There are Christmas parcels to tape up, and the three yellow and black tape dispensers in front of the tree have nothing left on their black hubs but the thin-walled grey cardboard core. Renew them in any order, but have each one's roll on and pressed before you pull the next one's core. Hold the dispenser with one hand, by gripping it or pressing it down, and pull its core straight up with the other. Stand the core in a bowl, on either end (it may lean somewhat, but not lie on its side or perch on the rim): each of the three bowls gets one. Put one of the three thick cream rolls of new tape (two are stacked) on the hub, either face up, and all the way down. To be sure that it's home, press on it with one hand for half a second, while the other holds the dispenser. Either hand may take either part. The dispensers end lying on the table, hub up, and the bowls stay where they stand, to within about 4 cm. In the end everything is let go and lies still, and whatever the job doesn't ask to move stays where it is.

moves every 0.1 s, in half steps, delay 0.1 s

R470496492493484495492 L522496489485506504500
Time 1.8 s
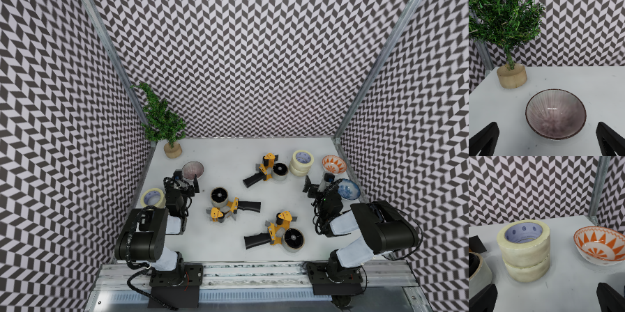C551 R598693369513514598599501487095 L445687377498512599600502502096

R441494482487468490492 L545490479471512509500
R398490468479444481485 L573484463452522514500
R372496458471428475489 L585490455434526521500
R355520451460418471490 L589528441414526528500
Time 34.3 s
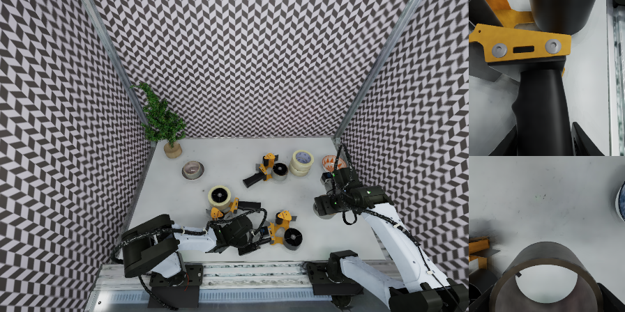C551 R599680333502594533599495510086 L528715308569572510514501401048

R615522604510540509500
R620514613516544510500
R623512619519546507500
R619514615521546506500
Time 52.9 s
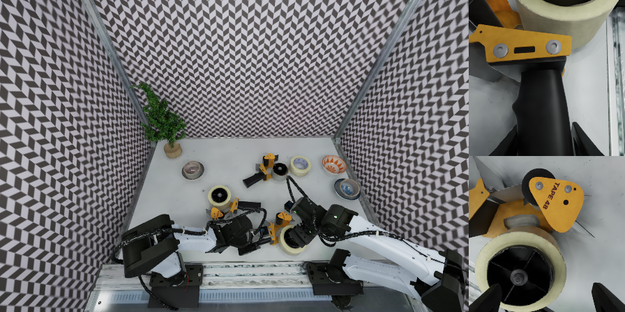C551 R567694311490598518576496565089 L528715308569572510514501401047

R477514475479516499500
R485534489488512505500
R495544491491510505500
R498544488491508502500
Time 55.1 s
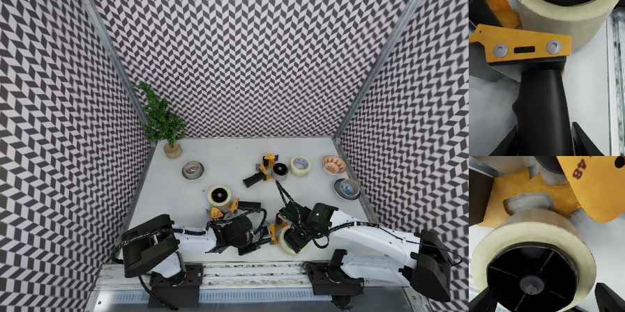C551 R566701306498600504579499561092 L528715307569572509513500401051

R490464498497504503500 L501496504503500500517
R488434507504504505500 L503492510507498499500
R480416545509504511500 L492450512509498498500
R482416578512502514500 L479406512509496498500
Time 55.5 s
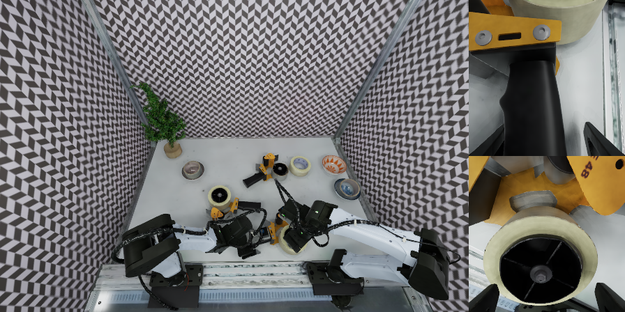C551 R565696306498600503579499562092 L527716306568573507513497401071

R492446621512498514500 L478384542507494496500
R497478646512490511500 L479388569509490498500
R494498661513482510500 L479446609504486507500
R483498673517478514500 L480490623499488511500
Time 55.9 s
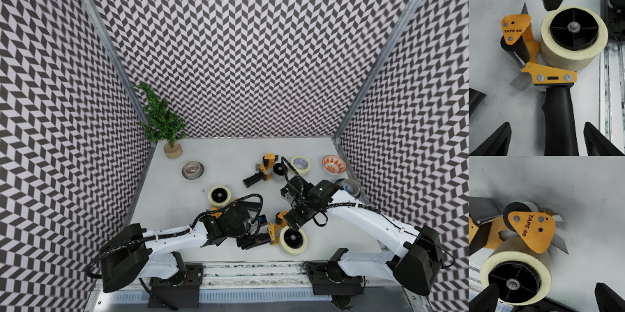C551 R567689325496600508582498558092 L526698315571569514519500402071

R476492684521476519500 L489508640499488508500
R474490688524476522500 L498502645502490506500
R475490685524476522500 L507488645507492499500
R475490685524478519500 L512478652509492498500
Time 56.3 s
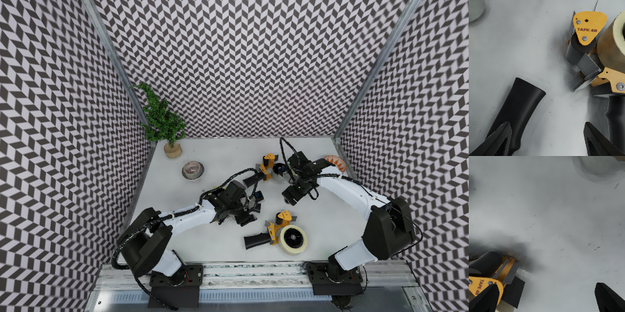C551 R569690352493599513578497563092 L524700338565573520531498405071

R473490674522480520500 L509480651509490498500
R475490661521482519500 L509484651507488499500
R477492623517484517500 L505488637506490501500
R477492594513486515500 L503490625503490500500
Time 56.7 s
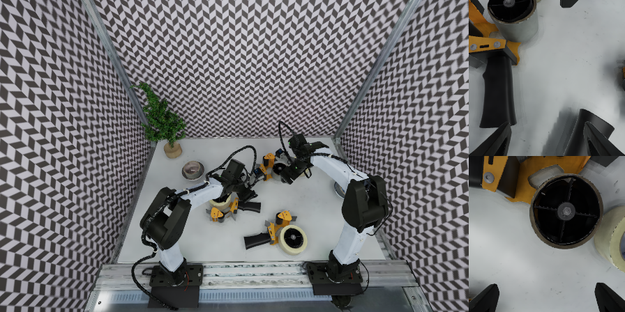C551 R569691378488597521574495567092 L525698364564572527539500408071

R476492556509490514500 L501492592503494500500
R476492533506494513500 L500496565503496500500
R477494516503496513500 L498498533
R479496512503496513500 L500498516
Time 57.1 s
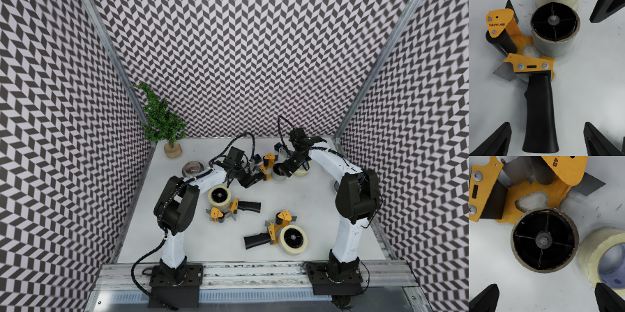C551 R569691385486596524571493570092 L526697380563571531545500411071

R480496514502498512500 L499498508
R480496514503498510500 L499496508
R483496514503500510500 L499496508
R489498509504500507500 L499496508
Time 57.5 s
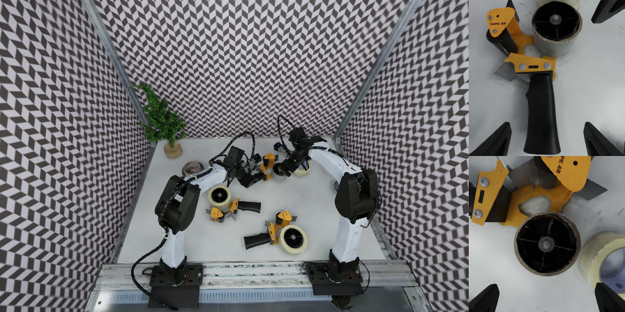C551 R568690386483596524570495571092 L526697380563572531545499411071

R494498508 L499496508
R497500505 L499498506
hold
hold
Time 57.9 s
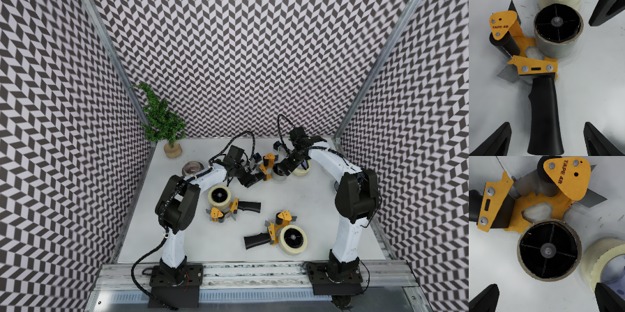C551 R566690387480595525570496571092 L526696381563571531544501410071

hold
R503502497
R503504497
R503502497
R503504497
R502504496
R500502497
R500502497
R500502497
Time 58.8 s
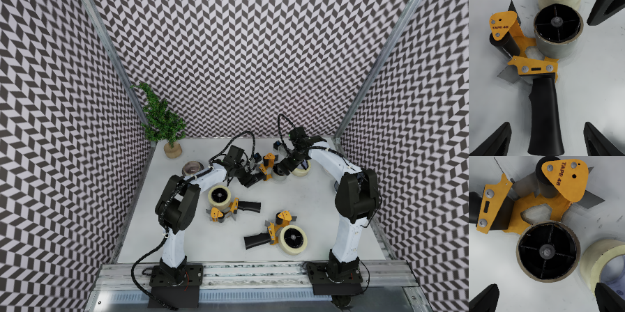C551 R566690387480595525571496571092 L526696381563571531544501410071

R500502497
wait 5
R498510504 L507528505
R492516509 L512554508
R496524511 L517584512
R502526512 L520598512
R503522510 L516588507502500499495
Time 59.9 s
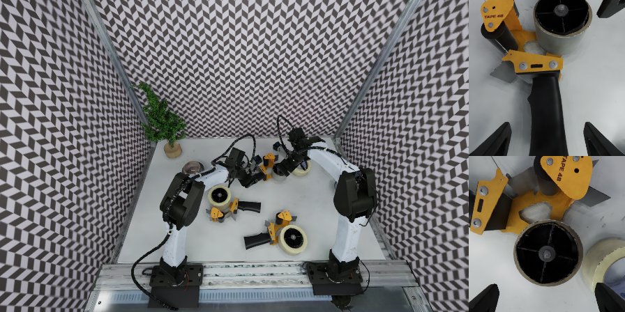C551 R566694387481595524571497571092 L527707383562572530544500410071

R502520509 L515568506504498499495
R501518510 L513532503506498498500
R499520511 L511510501506498498500
R499532514 L506504501
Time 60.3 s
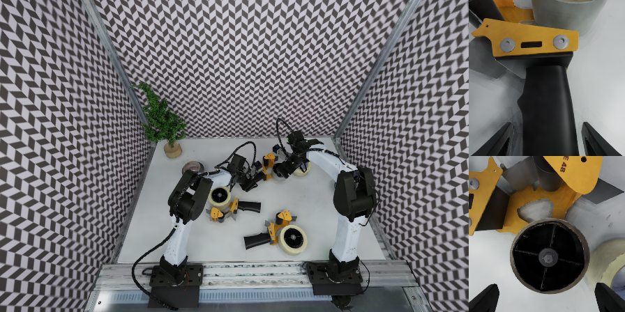C551 R566697387481595523571497571092 L529715384563572530543500410067

R497544518 L503506497
R485548526 L502508496
R473544536 L502508496
R471524537507498502500 L501508494501498502495
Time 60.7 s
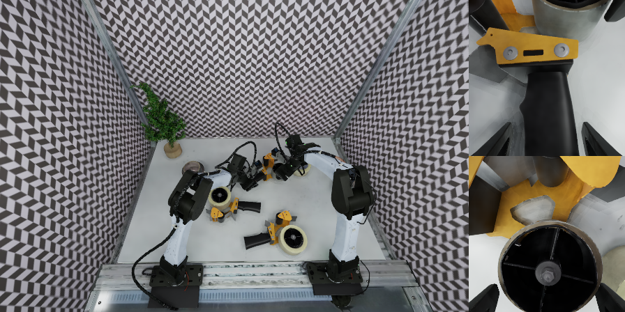C551 R566704388481596522571498570092 L529714384563571531544501410067

R473502536507500502500 L498506494500500500495
R477482532510498502500 L497504497500500500494
R483476527511500504500 L498498501500500500494
R488482517507500502500 L500496503500500500494
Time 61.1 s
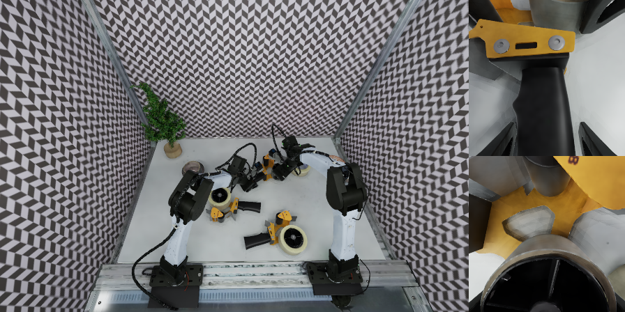C551 R564708391481596522571498570092 L529716383562572531544501410059

R490486513507500502500 L500496503500500500494
R490486513507498502495 L498498501500500500494
R490486513506498501495 L498498501500500500494
R492488512506498501494 L500496503500500500494
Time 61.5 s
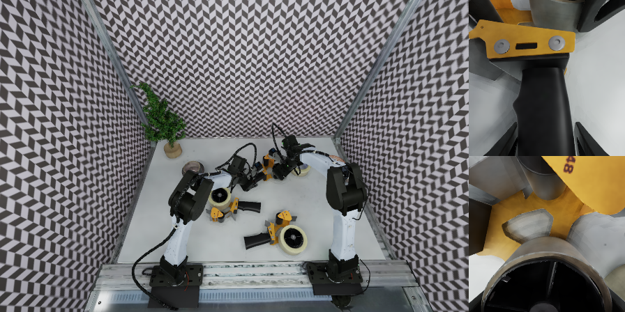C551 R564707391481595523571498570089 L529716383562572531544501410052

R492488509506498501494 L501498502500500500494
R497496505503498500494 L501496502500500500494
R500498503501500502494 L501496502500500500494
R500498503501500502495 L501496502500500500495
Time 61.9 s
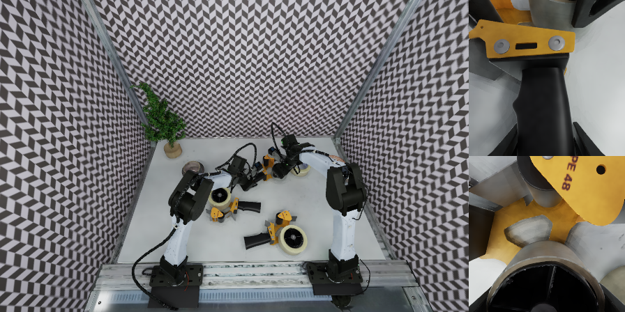C551 R563706392481595524571496570085 L529716383562572531544501410048

R498498501501500502495 L501498502500500500507
R498488501501500502507 L501498502
R497478500 L500498500
R494446499
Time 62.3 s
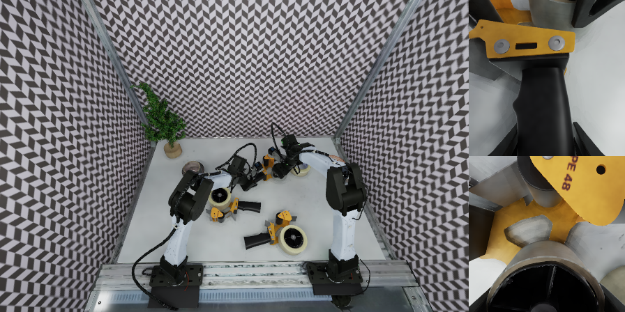C551 R563706392481595524571496570085 L529716383562572531544501410048

R492416499
R489386499
R489374493
R520374493501512502500
